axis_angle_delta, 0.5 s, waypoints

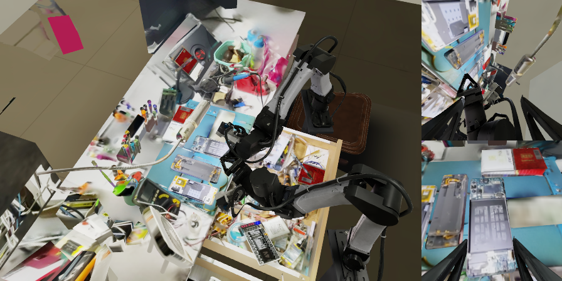R 375 -80 41, 63 -26 -73, -40 -92 -1, 70. L 374 58 150, 60 -75 -29, 43 -1 90, 91. Camera 428 667 1140, 1 -59 -81, -100 -1 0

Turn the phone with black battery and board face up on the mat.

right position: 0.3 0.2 -1.5; rotation: 0.48 -0.70 -0.53 0.2; gripper: 6.0
left position: 0.1 0.4 -1.2; rotation: 0.10 0.98 0.18 2.5; gripper: 9.2
